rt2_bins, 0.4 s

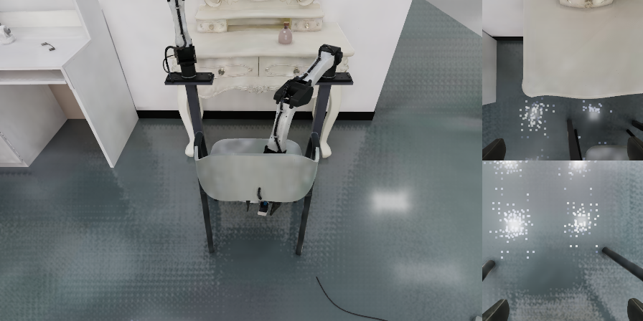R -446 -19 -345, -38 19 -90, 8 98 18, 93. L 279 348 320, 49 1 -87, 1 -100 0, 94. Camera -1133 -3 597, 72 6 -69, 5 -100 -3

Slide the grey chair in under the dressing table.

0 152 123 129 126 119 131 1 128 128 128 128 128 128 0
